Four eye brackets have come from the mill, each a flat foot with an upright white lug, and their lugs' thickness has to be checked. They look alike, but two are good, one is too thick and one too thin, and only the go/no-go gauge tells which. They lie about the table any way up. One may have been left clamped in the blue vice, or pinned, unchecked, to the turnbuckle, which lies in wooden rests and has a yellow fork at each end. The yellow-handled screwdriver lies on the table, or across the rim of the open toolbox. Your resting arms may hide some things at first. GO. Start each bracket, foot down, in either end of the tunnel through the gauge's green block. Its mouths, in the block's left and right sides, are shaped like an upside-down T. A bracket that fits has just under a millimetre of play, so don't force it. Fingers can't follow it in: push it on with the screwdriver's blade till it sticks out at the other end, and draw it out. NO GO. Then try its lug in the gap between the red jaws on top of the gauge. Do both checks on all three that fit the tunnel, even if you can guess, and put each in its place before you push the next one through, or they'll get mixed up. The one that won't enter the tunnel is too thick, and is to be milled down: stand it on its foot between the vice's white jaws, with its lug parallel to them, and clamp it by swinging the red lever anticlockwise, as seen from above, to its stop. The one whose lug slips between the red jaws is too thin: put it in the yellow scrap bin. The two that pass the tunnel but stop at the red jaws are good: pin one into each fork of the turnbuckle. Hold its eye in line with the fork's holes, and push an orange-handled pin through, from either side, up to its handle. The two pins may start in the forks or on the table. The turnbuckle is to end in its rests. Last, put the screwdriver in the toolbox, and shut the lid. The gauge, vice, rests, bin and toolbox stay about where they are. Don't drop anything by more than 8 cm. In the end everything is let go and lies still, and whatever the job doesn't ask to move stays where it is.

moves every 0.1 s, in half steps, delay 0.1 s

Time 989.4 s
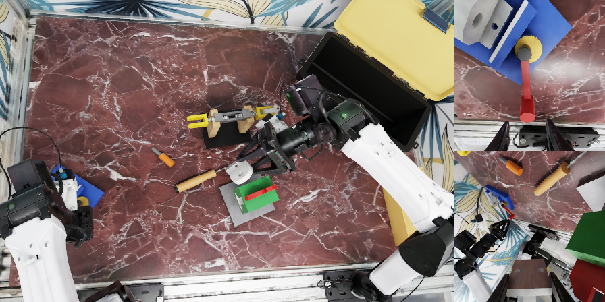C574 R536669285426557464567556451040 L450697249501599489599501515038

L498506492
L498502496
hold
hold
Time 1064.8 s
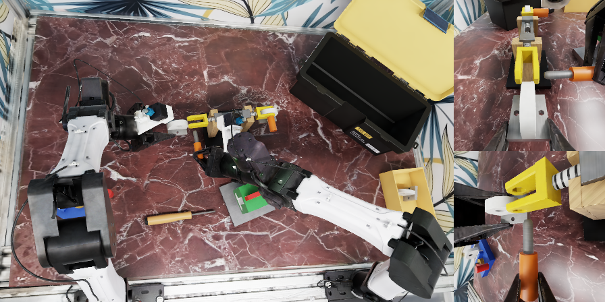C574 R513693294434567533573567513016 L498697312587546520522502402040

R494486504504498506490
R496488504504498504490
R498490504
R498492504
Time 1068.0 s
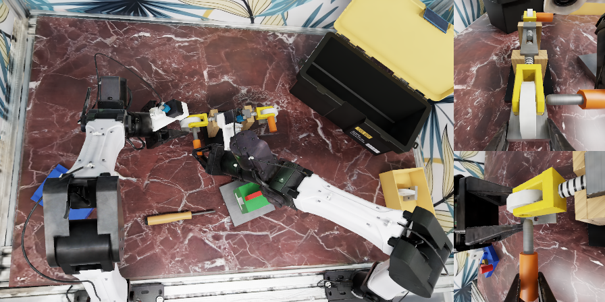C574 R513692296431564534571569514016 L506697314586546520522501403040

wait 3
R500498500502500502490
hold
R500498502502500504490
R500502500502502504490
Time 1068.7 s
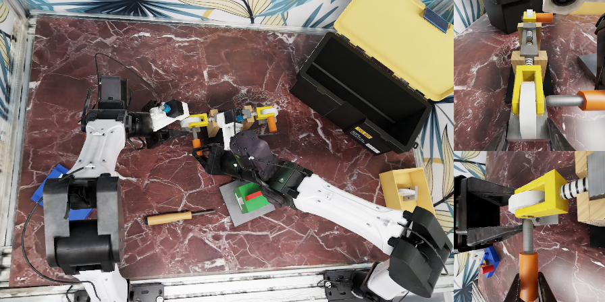C574 R512691296431563535570569514016 L507697314586546520522501403040

R500504498
R502508496502502504490
R504508498
R502504500
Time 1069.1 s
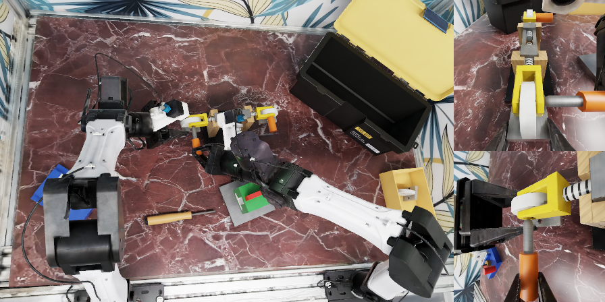C574 R512692296429561535569571515017 L507697314586546520522501403040

R500496504
R500498506502502504490
R500500506
R500502506
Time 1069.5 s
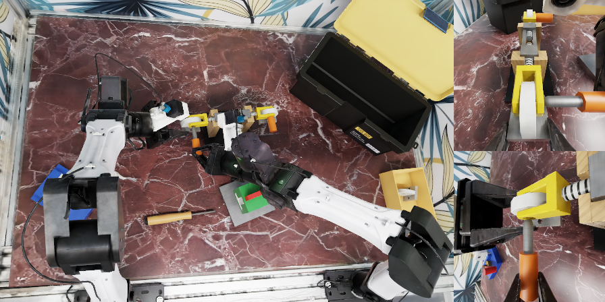C574 R512691296429560536568572515017 L507697314586546520522501403040

R500504504
R502506504
R502506502
R502506504
R502506504
R502506504
R502506502
R502506502
R502506502
R502506502
R502506502
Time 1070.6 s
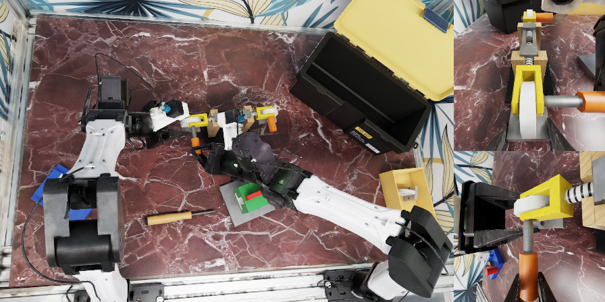C574 R512691297428559536567573515017 L507697314586546520522501403040

R500506502
R500506502
R500506502
R500506500
R500504502
R500504502
R500504502
R500504502
R500504500
R500504500
R500504500
R500504502
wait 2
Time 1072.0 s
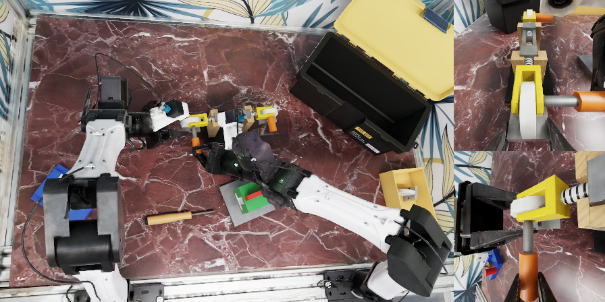C574 R512692297428560536567572515017 L507697314586546520522501403040

R498496498
R498496498
R496496502500500500507
R496496510
R498498510
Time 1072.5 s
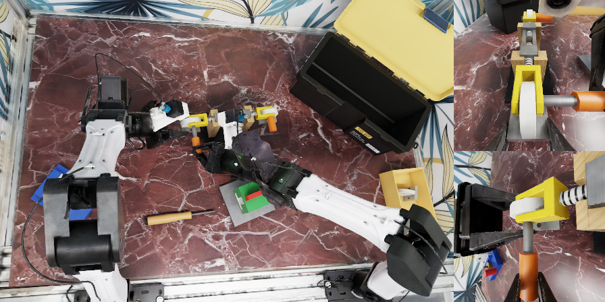C574 R512691297428560536568572514017 L507697314586546520522501403040

R497500514
R497498516
R497498514
R497498514
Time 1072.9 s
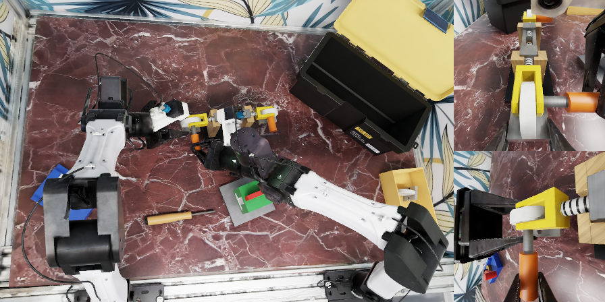C574 R511692299429560537568572514017 L507697314586546520522501403040

R497498516
R497498518
R497498518
R497498516
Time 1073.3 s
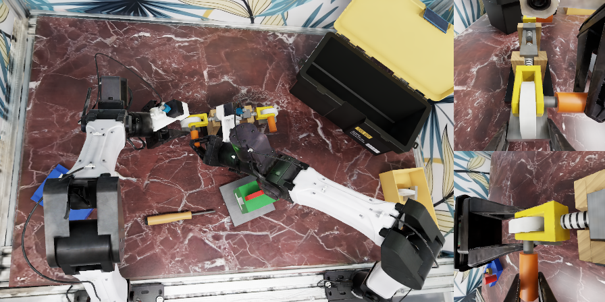C574 R511692302429560537568572513017 L507697314587546520522501403040

R497498514
R497498514
R497498514
R499498514
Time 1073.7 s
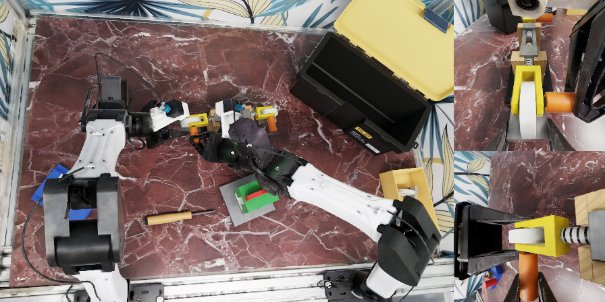C574 R510692304429560537568572513017 L507697314587546520522501403040

R500498508
R500498506
R500498506
R500498506
